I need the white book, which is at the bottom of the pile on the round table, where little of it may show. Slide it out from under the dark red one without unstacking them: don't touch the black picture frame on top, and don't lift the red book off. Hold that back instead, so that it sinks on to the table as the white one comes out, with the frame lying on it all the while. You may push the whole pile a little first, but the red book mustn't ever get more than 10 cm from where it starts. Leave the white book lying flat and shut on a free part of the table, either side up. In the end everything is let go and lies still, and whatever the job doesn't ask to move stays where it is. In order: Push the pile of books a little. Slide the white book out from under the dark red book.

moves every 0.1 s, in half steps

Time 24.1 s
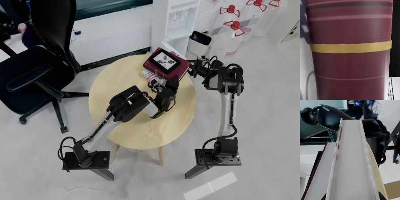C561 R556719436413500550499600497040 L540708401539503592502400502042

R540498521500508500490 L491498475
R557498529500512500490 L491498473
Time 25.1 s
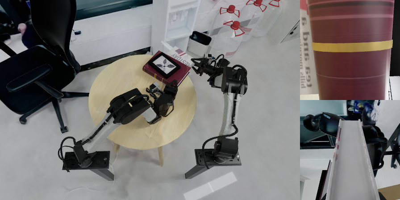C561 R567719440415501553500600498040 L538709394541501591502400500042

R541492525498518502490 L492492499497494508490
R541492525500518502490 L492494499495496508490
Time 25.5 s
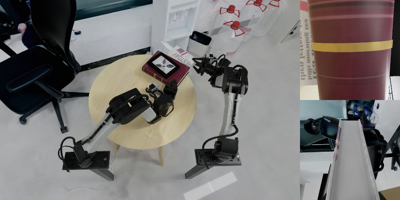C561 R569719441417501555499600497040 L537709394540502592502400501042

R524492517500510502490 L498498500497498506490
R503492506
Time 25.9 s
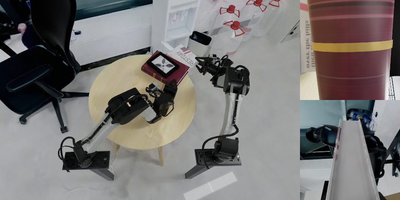C561 R574720443421502561498600495040 L537708394539503592504400502042

R486490498
R486490498
R488490499
R492490499
R492490497
R494492497
R494492497 L502504498
R494492497 L502504498
R494492497 L502504498
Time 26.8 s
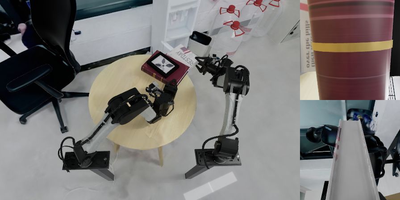C561 R574719444420501561498600496039 L537708394538503592504400502042

R494492497 L502504498
R494494497 L502504498
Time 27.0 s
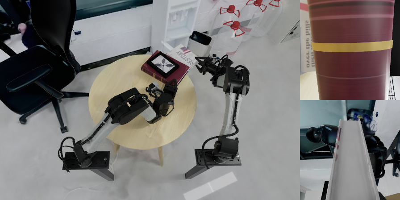C561 R574719444420501561498600496039 L537707394538503592504400502042

R494494497 L502504498
R494496497 L502504500
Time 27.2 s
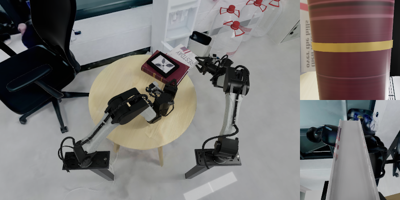C561 R574719444420501561498600496039 L537707394538503592504400502042

R494496497 L500504500
R506498503502500498490 L500504500
R517500508502504500490 L502504500
R540502519502508500490 L502504500
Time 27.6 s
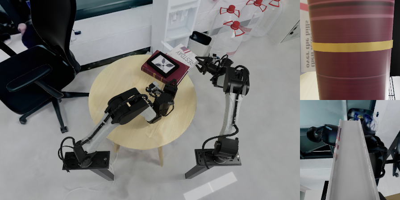C561 R574719444420500560498600497039 L537707394538503592504400502042

R563504527502514500490 L502504500500500498490
R585506536500520500490 L500502500
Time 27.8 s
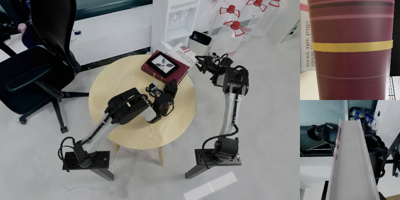C561 R575718445420499559498600499039 L537707394538503592504400501042

R608508540496526500490 L500502500
R624508544494530501490 L500502502
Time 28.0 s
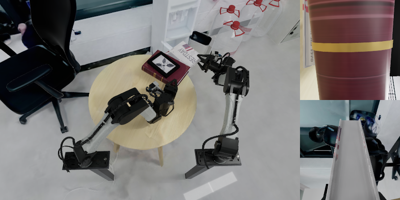C561 R579717448421498561499600502039 L537707394540503592505400501042

R630514545492532501490 L498502502
R624520542487532505490 L496500504496498496490
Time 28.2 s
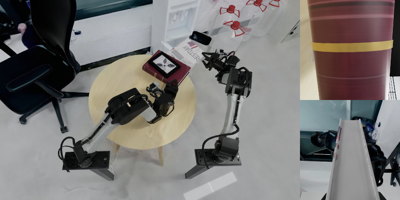C561 R587716451424497564501600505039 L538707393541503591505400501042

R616524541485532506490 L493500505495496493490
R608528538481532508490 L491498507493494491490
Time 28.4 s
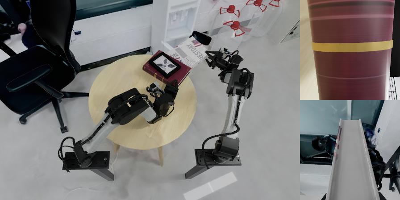C561 R592715453426497567501600506039 L538708393541504591506400501042

R605528536481532508490 L491498507491494491490
R603528534481532510490 L491496509489494489490
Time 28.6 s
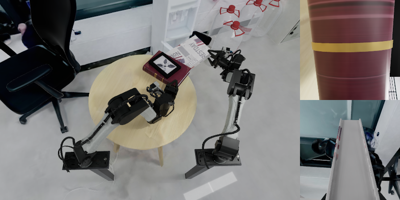C561 R596715455427497569502600507039 L538708393541504591505400502042

R603528534479534510490 L491494511487494488490
R597524535479530512490 L492496513481494492490
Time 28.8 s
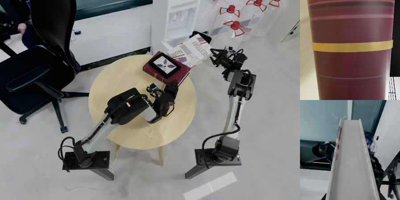C561 R600714457430496571502600507039 L538709393541507591505400505042

R587522536477526511490 L494500517476494495490
R567518528479522510490 L494502519476494499490
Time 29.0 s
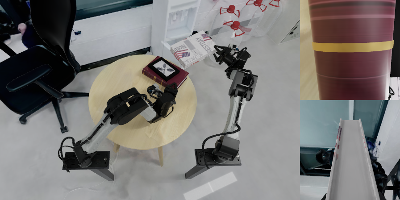C561 R605709460433495574500600506039 L537715393540517590512402514042

R545530511481516506490 L501464524485492488490
R530538499479512504490 L503470523483494490514
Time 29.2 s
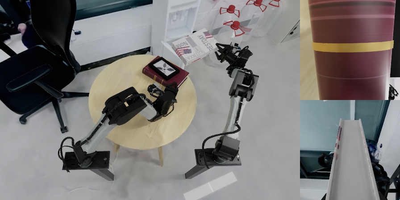C561 R606708461434496575498600504039 L538714393539521590514402516042

R527522497484510502490 L503478523481494492510
R527498491486510498490 L500486518481494494517
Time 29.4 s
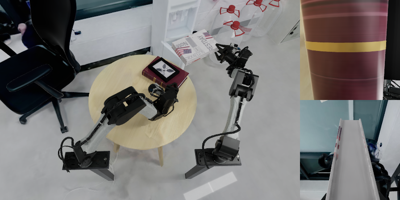C561 R606709461434497575496600501039 L537717392538529588519405523053

R525470489490510497490 L502462520489494489506
R524440481492510495490 L499454510489494489509
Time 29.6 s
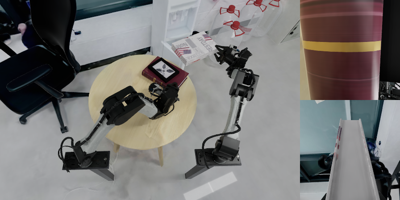C561 R606710460434499576494600496039 L537717392537532587521406526059

R525408479501510492490 L492458499487494490505
R524398468503510490490 L486460480485494490506
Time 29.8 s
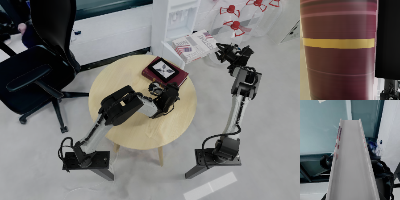C561 R605704459435499576494600496039 L536717391536537586524408530063

R525408461503510490490 L478462467485494490500
R523432452501510492490 L475452455485492490506
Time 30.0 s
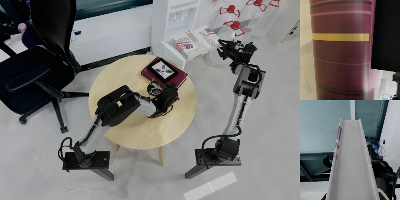C561 R605695456435499576495600497039 L533717388534542584526410534067

R524454448499510492490 L480442449485492488505
R522470446499510492490 L487410456487492487514
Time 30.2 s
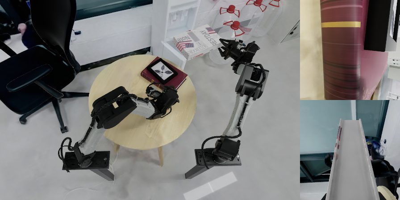C561 R605692453435500576494600495039 L531716382534548581530413539073

R518476446503508492490 L488380466490490483512
R519476454505508491490 L489362487494488481518
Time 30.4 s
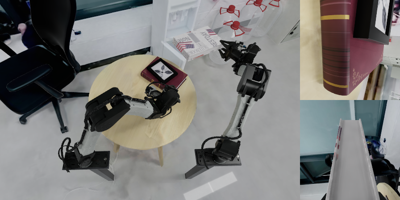C561 R605692450436500577493600493039 L531711379533550580531414541081

R519474460507506489490 L494362497496488481513
R519476470509506489490 L503386506498488482507
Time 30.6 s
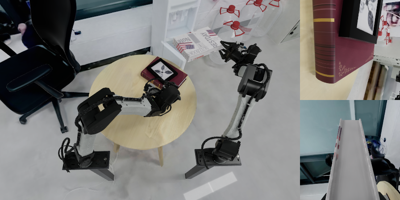C561 R604692448436501577493599493039 L529703377532552579531416544094

R521478476509506489490 L509404511500490482500
R520482482509506489490 L509428511500490480500
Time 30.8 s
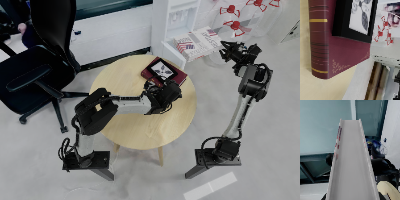C561 R605691447436500577493600494039 L528699377531555578533417546094

R520486482507506489490 L511436513502490478500
R520486484505506489490 L514434516505490474500
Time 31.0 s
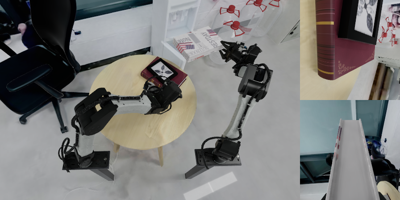C561 R605691447436500577493600494039 L527700376529557577535419547094

R520486484505506489490 L520428518509492471500
R519486488505504489490 L522424521510492469500
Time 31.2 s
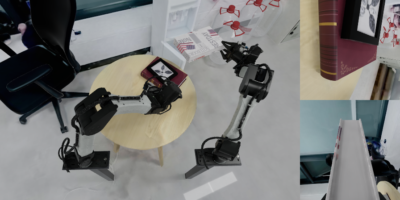C561 R606689446437500578495600496039 L527701376529558577535419548094

R513492493505502492490 L524424521510492469500
R504506496 L522428519509492471500
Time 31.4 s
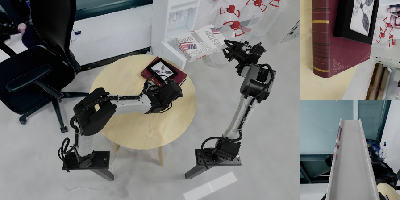C561 R608686445438499579497600499039 L528696377531555578530417547094

R498518500 L516446516509494477500
R494518499 L509472511506496487500
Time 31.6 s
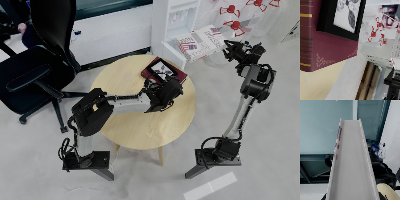C561 R608687445438499579498600499039 L530692378533552579525415546094

R496514502 L501494508502496496500
R496512502 L499502506
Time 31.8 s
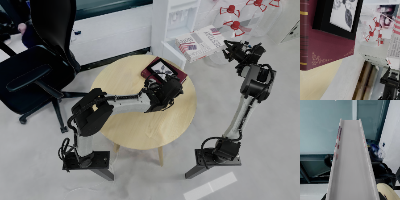C561 R608687445438500579498600499039 L530691378534551579522414546094

R496510502 L498504504
R496508502 L498506504
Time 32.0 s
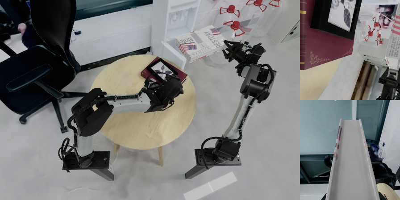C561 R608687445438500579498600498039 L531690378534550580521413545094

R498508502 L496508504
R500508502 L496508504
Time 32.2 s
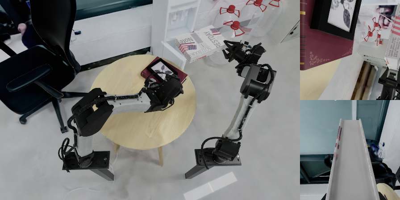C561 R608687445438500579498600498039 L531690378534550580521413545094

R500508502 L498508502
R500508502 L498510500
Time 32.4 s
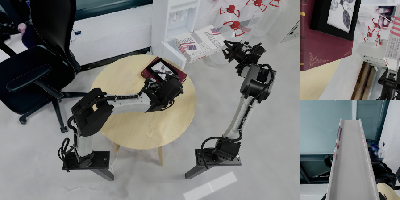C561 R608687445438500579498600498039 L530690379533550580521413545094

R500508502 L498510500
R502508500 L498510500
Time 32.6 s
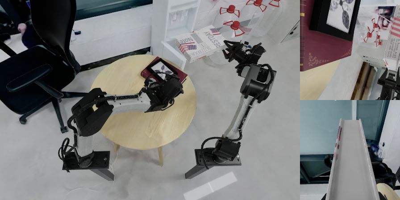C561 R608687445438500579498600498039 L530690379533549580521413545094

R500508500 L498512500
R502508500 L500510500
R500506502 L500510500
R500506502 L500510498
R500506502 L500510498
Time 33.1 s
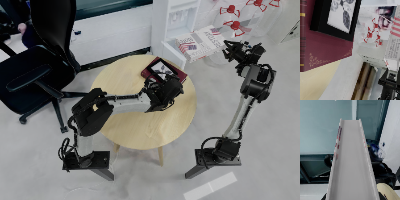C561 R608687445438500579498600498039 L530690379533550580521413545094

R502506500 L498508500
R502506500 L498506500
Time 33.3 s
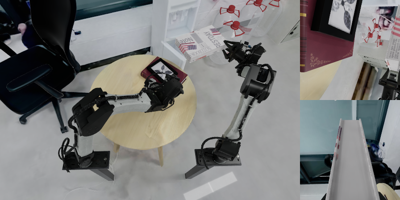C561 R608688445438500579498600498039 L530691379533550580521413545094

R500506500
R500504502
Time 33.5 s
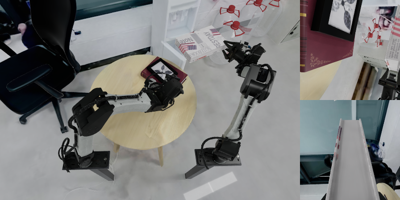C561 R608688445438500579497600498039 L530691379533550580521413545094

hold
hold
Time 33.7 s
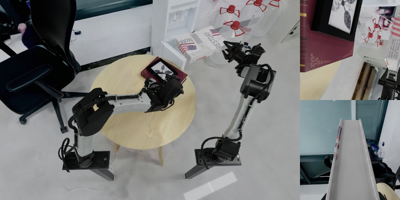C561 R608689445438500579497600497039 L530691379533550580521413545094

hold
R500496500
R500496500
R487494490 L490488497
R472494479 L480474496
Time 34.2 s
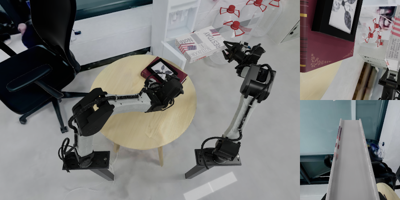C561 R608690445438501579497600497039 L530691379532551580522414545094

R437490449500502498490 L448440500501502506500
R402476423 L419404505503504510500
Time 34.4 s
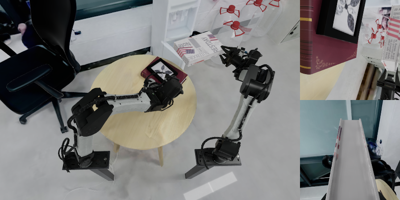C561 R603697440439505579493599489039 L527690379531552580525415546094

R372438405511502493490 L381378517504506519500
R364400404526502487490 L361380522503510528500
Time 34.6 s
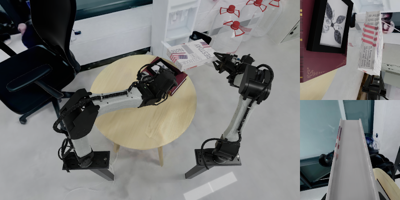C561 R592699432438508578492598483039 L518678382528550582527414544094

R370392403532504485490 L349414521499516544500
R378408402530506487490 L349438517494520554500
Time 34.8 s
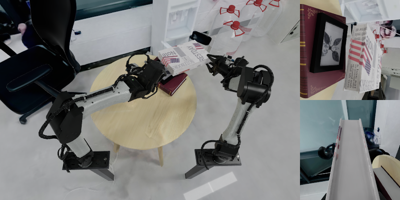C561 R582695425436507577494599486039 L508673385524552582533416543094

R382428400525510491490 L350446511492526557500
R382438400523512493490 L350442505492528557500
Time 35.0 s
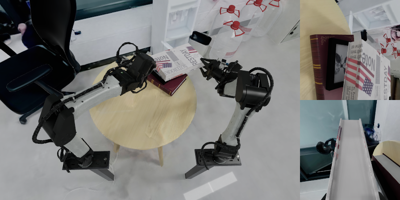C561 R569693414436508576496599487039 L492669389517558580550425544094

R384440400523512493490 L348442495490534557500
R388438403525512495490 L347446487488536557500
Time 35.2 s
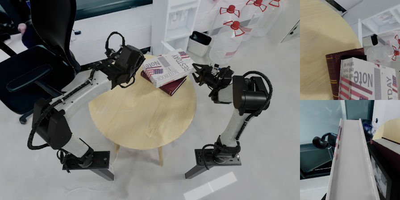C561 R557693405435509576498599486039 L479665391511562578562435544094

R392438405525514495490 L346452475484540557500
R394440405525516497490 L349456463482544556500
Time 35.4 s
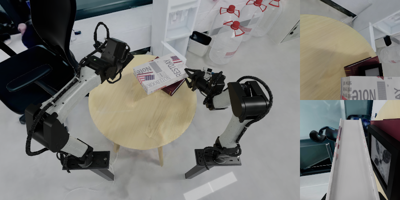C561 R545692397435510575500599486039 L465663392506567574573447542094

R396442406522518498490 L353458447478548556500
R400442408522520498490 L358460436476552554500
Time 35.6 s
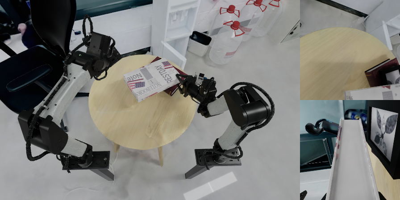C561 R533692387434511574502599487039 L451660391501572570583461540094

R405444411520522500490 L364460420474556549500
R409450415516524502490 L370462407473560545500
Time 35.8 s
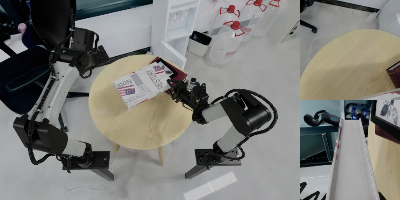C561 R524691381433511574504599489039 L441658388498575566589471536094

R413462418508526501490 L387462397471562539500
R416474420500528500490 L404462390474562533500
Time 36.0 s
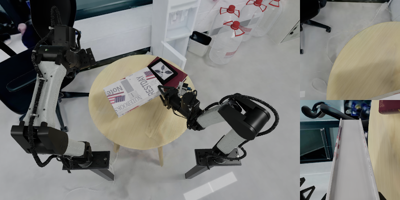C561 R510691369433513573508599489039 L425655381494581559596488526094

R430500440487528494490 L437468396477560524500
R440512465477530493490 L459472403482556516500
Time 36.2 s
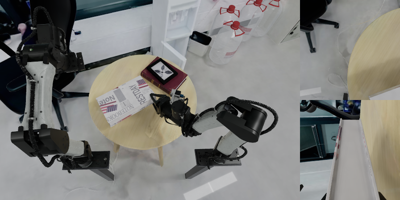C561 R501694361434519572512598485039 L417653375494584554599496516094

R472534497480528496490 L486476424489546509500
R500566516484526496490 L501478440494536503500
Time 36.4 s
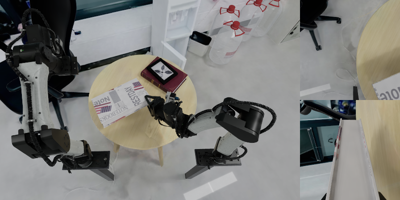C561 R497696359437525574513597479039 L414653370496587550600501507094

R520584518490522497490 L515480459500526498500
R519566514498516502490 L519480472505518494500
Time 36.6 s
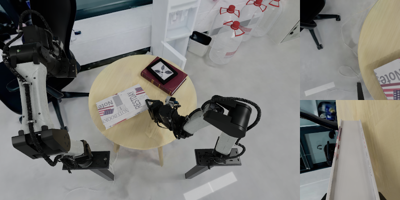C561 R498706360441532575516595472039 L414653368497588548600502502094

R513518512507510511490 L520480480507510493500
R517512508509508505490 L520478482509506493500
